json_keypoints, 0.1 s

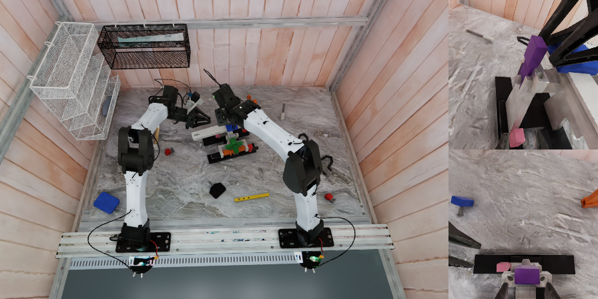R 450 -19 185, 61 14 -78, 24 -97 1, 30. L 465 59 135, -6 -95 -30, -95 -4 30, 20. Camera -148 -5 966, 49 0 -87, -2 -100 -1
{"right": {"points": [377.1, -36.0, 278.9, 444.2, 5.5, 185.1, 456.3, -43.3, 185.7]}, "left": {"points": [471.6, 173.4, 170.9, 445.4, 58.3, 141.1, 483.9, 59.8, 129.1]}}

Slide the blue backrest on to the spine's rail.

{"right": {"points": [362.6, -41.1, 300.5, 432.5, 1.7, 209.3, 444.3, -47.1, 209.2]}, "left": {"points": [471.8, 173.3, 171.1, 445.5, 58.3, 141.4, 484.0, 59.7, 129.3]}}
